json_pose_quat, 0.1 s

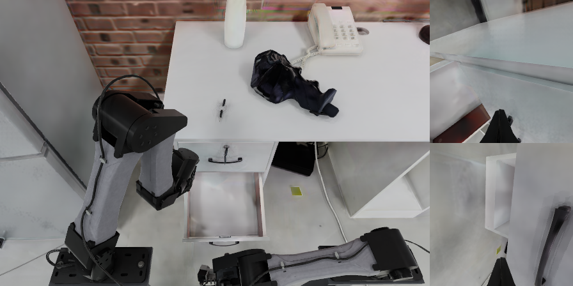R 111 -3 -25, 81 10 -58, 57 8 82, 0. L 318 130 294, 77 -16 -62, 58 -22 78, 0. Camera -126 58 1002, 60 -1 -80, -1 -100 1
{"right": {"position": [0.111, -0.003, -0.025], "rotation": [0.308, 0.585, 0.667, 0.342], "gripper": 0.000}, "left": {"position": [0.318, 0.130, 0.294], "rotation": [0.325, 0.724, 0.533, 0.293], "gripper": 0.000}}

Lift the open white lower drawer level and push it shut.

{"right": {"rotation": [0.307, 0.588, 0.667, 0.340]}}
